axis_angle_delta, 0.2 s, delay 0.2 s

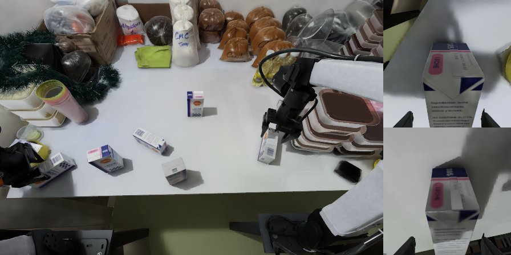R 287 -306 71, -24 6 -97, -43 -90 5, 62. L 228 448 63, 8 -5 -100, 79 61 3, 65. Camera 55 -7 563, 50 -4 -86, -7 -100 0

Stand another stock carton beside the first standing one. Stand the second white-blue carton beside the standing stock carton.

right position: -1.0 0.1 -3.0; rotation: -0.20 0.90 0.38 1.3
left position: 0.3 0.1 -2.6; rotation: -0.54 0.80 -0.24 0.7; gripper: 6.6
